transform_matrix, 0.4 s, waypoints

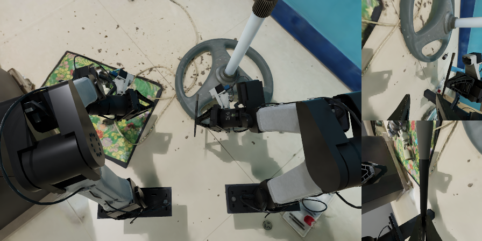R 238 -13 185, 9 82 -57, -8 -56 -82, 6. L 287 149 204, 17 -74 -65, 13 -64 76, 36. Camera 60 64 859, 26 -3 -96, -4 -100 2
right matrix: 0.993 -0.077 0.090 0.238 -0.118 -0.564 0.817 -0.013 -0.012 -0.822 -0.569 0.185; gripper: 0.006
left matrix: 0.977 0.130 0.171 0.287 0.214 -0.639 -0.739 0.149 0.013 0.758 -0.652 0.204; gripper: 0.036

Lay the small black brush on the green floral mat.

right matrix: 0.998 -0.051 0.033 0.242 -0.052 -0.451 0.891 0.026 -0.031 -0.891 -0.453 0.194; gripper: 0.000
left matrix: 0.996 0.015 0.088 0.291 0.084 -0.485 -0.870 0.130 0.030 0.874 -0.485 0.220
